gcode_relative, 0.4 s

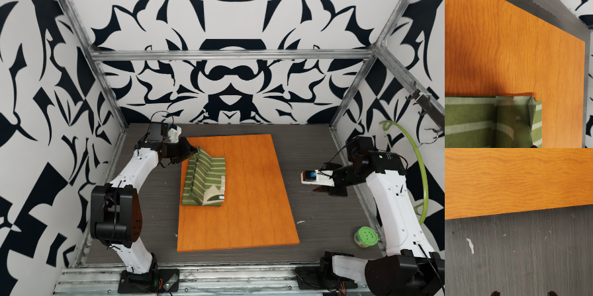R 242 -264 228, 27 36 -89, 96 -5 27, 33. L 429 162 181, 44 -64 -62, 5 -68 74, 11. Camera -125 68 897, 62 -2 -78, -2 -100 1

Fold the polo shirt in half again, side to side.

T1 G91 G1 X0.0 Y0.0 Z0.0 A0.0 B0.0 C0.0 S33.9
T2 G91 G1 X1.4 Y14.0 Z-23.6 A-2.2 B-0.3 C0.1 S0.0
